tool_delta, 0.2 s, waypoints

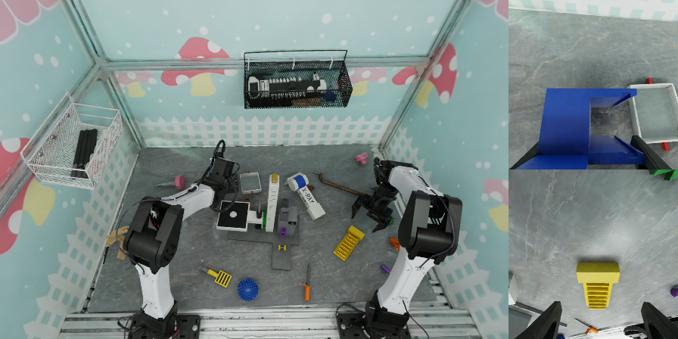R 392 822 433, -17 97 -18, 73 0 -68, 77. L -121 803 599, -5 71 70, 100 -1 8, 79. Camera 892, 0 77 63, 100 0 0

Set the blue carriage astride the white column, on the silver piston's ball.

R500500500501501499499 L480492513504499499459
